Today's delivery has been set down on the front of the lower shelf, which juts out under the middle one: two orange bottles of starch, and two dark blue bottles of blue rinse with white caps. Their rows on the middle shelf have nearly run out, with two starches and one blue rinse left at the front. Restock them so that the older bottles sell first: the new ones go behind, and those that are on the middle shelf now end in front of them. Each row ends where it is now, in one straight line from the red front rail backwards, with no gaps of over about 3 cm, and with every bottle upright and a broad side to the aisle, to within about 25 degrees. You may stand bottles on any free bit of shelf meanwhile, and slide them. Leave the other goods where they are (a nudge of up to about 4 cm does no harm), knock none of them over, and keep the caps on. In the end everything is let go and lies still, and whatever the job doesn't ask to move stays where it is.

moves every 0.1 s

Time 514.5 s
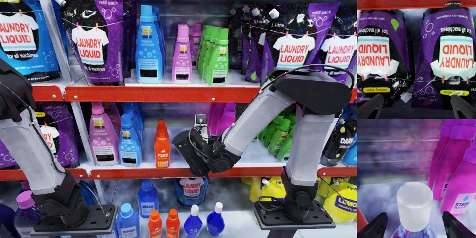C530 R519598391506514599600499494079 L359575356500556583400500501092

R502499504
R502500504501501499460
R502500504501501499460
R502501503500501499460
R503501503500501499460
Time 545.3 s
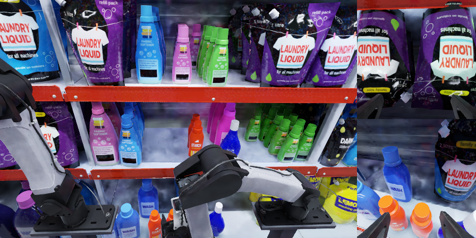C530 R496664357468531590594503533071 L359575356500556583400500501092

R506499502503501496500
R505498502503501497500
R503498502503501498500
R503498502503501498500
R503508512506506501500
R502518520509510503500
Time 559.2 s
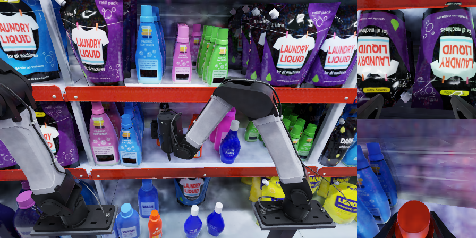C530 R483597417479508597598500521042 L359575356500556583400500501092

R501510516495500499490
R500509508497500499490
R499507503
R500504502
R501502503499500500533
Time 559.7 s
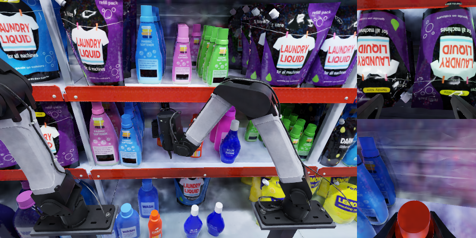C530 R483599420478511597598500522043 L359575356500556583400500501092

R501502502499500500533
R501502502499500499529
R502503502
R502503502
R503503502
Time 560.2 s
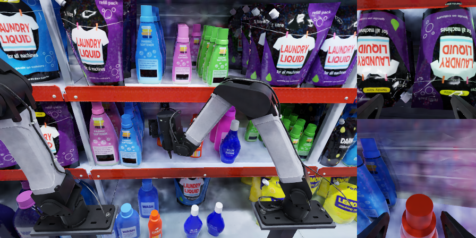C530 R483598420478511597597501522074 L359575356500556583400500501092

R503503502
R506501484500501500500
R510499465500500502500
R511507449499498501500
R512510439499498501500
R512511440499498501500
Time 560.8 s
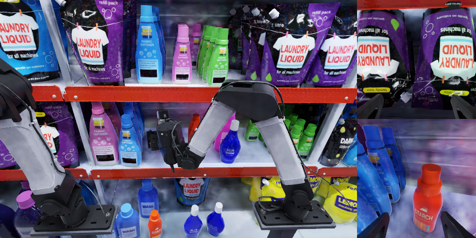C530 R482604403470513595595500530074 L359575356500556583400500501092

R514515443499499500500
R515521446499499499500
R515526447499499498500
R515530449499498497500
R515537450499497495500
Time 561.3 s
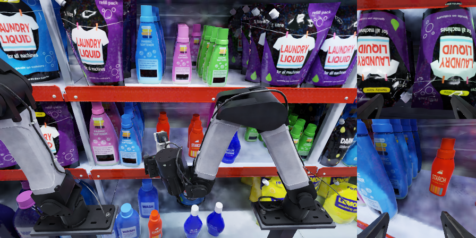C530 R480611378459515590591501541074 L359575356500556583400500501092

R516545454498497494500
R516548459498497494500
R510553467497496496500
R504558472495494497500
R504565480494494497500
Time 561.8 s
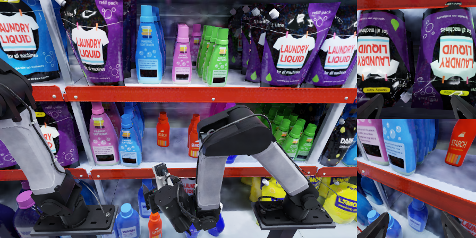C530 R480631361449521584585498552074 L359575356500556583400500501092

R501567484492492497500
R501566487492492497500
R503565489492492497500
R503557491493493497500
R504550493493494497500
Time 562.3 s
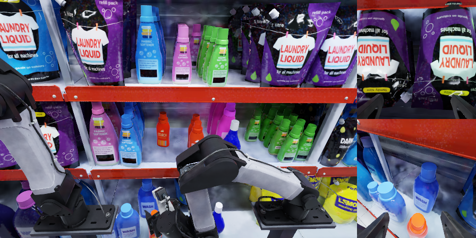C530 R480656357443532575579499561074 L359575356500556583400500501092

R505531496495496498500
R505516498497498499500
R506506500
R507505502
R508505502
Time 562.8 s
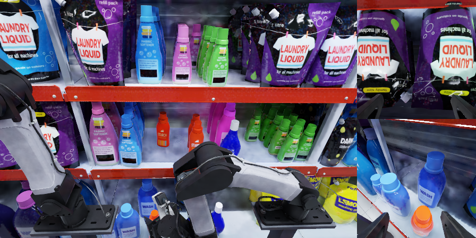C530 R479661355439534572577503564074 L359575356500556583400500501092

R508506503501502497500
R509506503501502497500
R509506503501502497500
R510507503501502496500
R510506503501502496500
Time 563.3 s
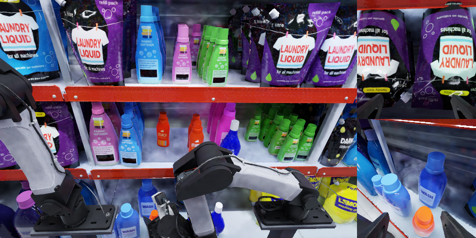C530 R479660355439534572577504564074 L359575356500556583400500501092

R511507503502502496500
R511507503502501496500
R511507503502501496500
R511507503502501496500
R511508503502501495500
R511508503502501495500
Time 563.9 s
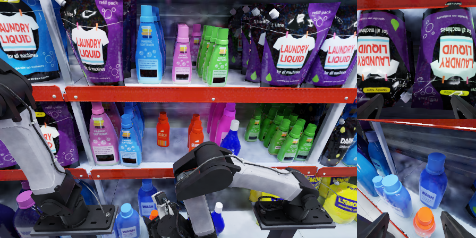C530 R478660355439533572577505563074 L359575356500556583400500501092

R511508503502501495500
R511508503502501495500
R511508503502501495500
R512508503502501495500
R511507503502501495500
R510506503501501496500
R509504503501501496500
R509504503502501496500
R509504503502501496500
R511514513504506496500
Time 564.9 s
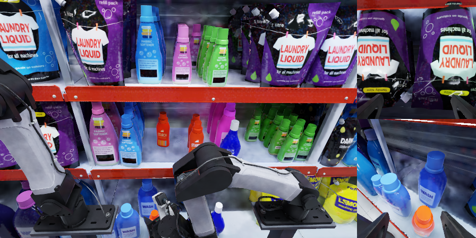C530 R479661355439534572577504563074 L359575356500556583400500501092

R514523522506511495500
R511532525508512496500
R509530525508513497500
R507523522508511498500
R504516516507509499500
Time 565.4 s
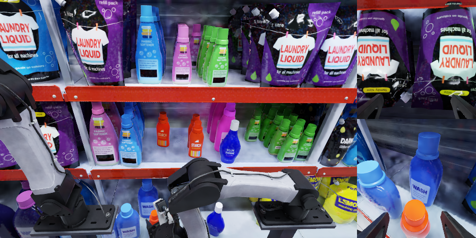C530 R479673360446532578582500557074 L359575356500556583400500501092

R502512513506507499500
R501510512505507499500
R503509512505506499500
R505506511504506498500
R506506510504505498500
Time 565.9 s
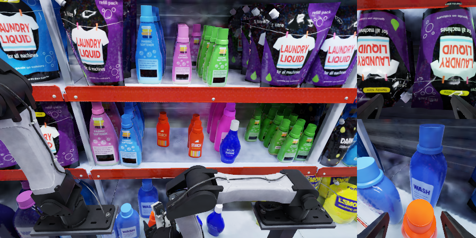C530 R477678361447528580584502555074 L359575356500556583400500501092

R504505509504505498500
R502506509504505498500
R502506509503505499500
R504505509503505498500
R507504509503504497500
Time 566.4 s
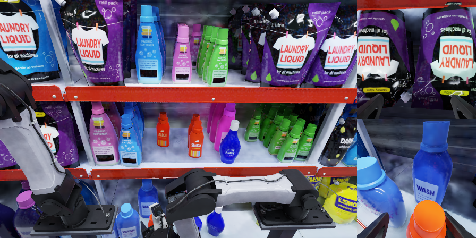C530 R474679362447526581584504554074 L359575356500556583400500501092

R509503509503504496500
R510502508503504496500
R509502508503504496500
R509502508503504496500
R509502508503504496500
R509502508503504496500
R509502508503504496500
R508502507503504497500
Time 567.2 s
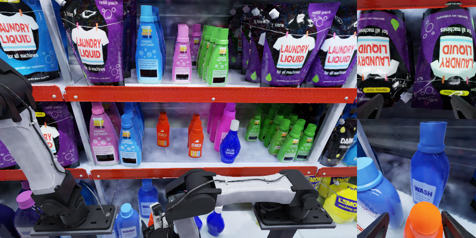C530 R474679363448525582585503553074 L359575356500556583400500501092

R507503505502503497500
R504502502
R502501501
hold
hold
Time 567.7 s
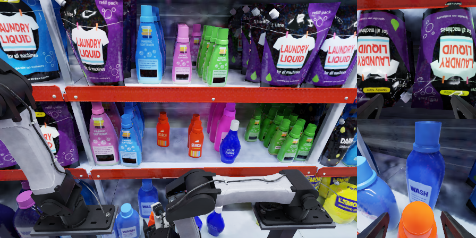C530 R476680364451525583586501551074 L359575356500556583400500501092

R501501500500500499460
R501501500500500499460
R501501500500500499460
R500501499500499499460
R500501499500499499460
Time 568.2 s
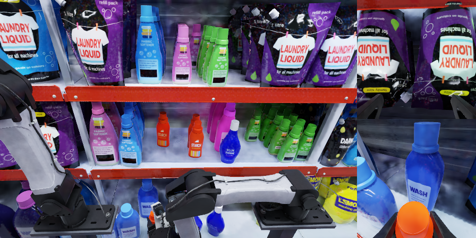C530 R476680364451524584586501550043 L359575356500556583400500501092

R500501499500499499460
R499486497
R499471495500500499490
R498452492500501499490
R492433490501502501490
R485418490501503506490
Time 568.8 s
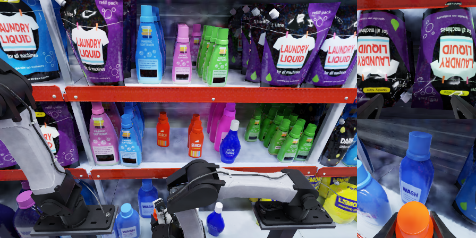C530 R480672364454528584586492550043 L359575356500556583400500501092

R485413489501503509490
R493416491502504508490
R500421493502505506490
R504422494503505505490
R505419493504505505490
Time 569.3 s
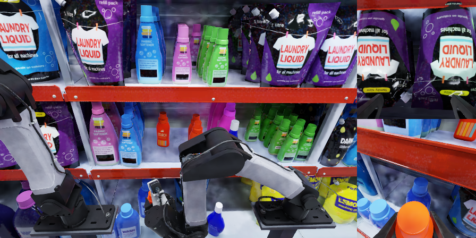C530 R478644361455524586588494548043 L359575356500556583400500501092

R506417493505505506490
R508417493505505506490
R510417495506506505490
R512418497507506504490
R513419500508507504490
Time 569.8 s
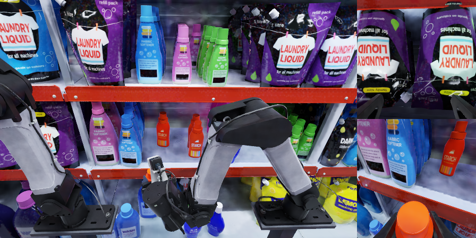C530 R479615360458516589590498543043 L359575356500556583400500501092

R515420502508508503490
R514423507507509503490
R514424512506510504490
R512432514505510504490
R509438514504509505490
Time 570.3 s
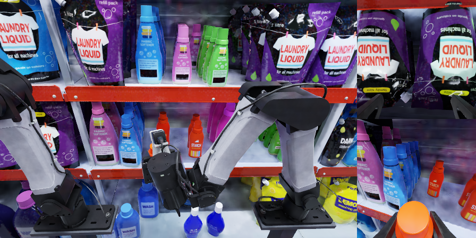C530 R482594362465508593594496535043 L359575356500556583400500501092

R506453510503506505490
R504465505502503505490
R502472501500501506490
R501474500500501508490
R501475500499501509490
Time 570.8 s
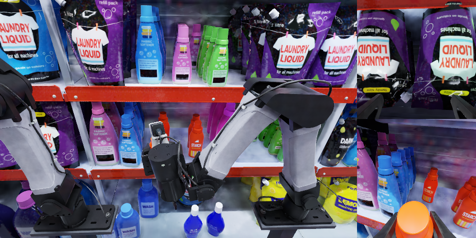C530 R483588365470506595595492531043 L359575356500556583400500501092

R501474500499501509490
R501475500499500510490
R500475500499500510490
R500475500499500510490
R500475500499500510490
R500475500499500510490
R500475500499500510490
R500475500499500510490
R500475500499500510490
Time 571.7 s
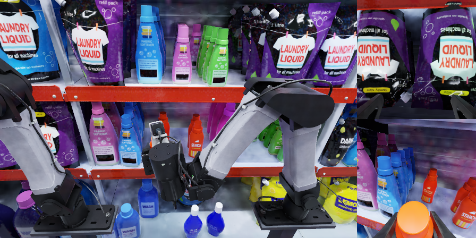C530 R483588365470506595595492530043 L359575356500556583400500501092

R500476500499500509490
R500479500499500508490
R500480500499500508490
R500481500499500508490
R500481500499500508490
R500481500499500508490
R500481500499500508490
R500481500499500508490
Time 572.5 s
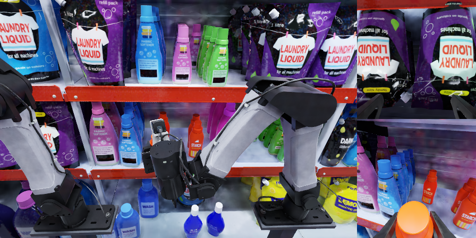C530 R484586365470505595595494530043 L359575356500556583400500501092

R500483500499500507490
R499488500499500505490
R499495499
hold
hold
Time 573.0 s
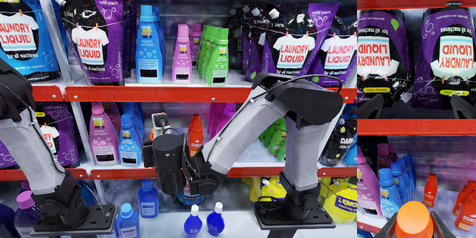C530 R484582365470504595595499530042 L359575356500556583400500501092

hold
R496510510500502499490
R494518521501504498490
R494523533501506498490
R493530539501507497490
R493533538501506497490
R493533536501505499490
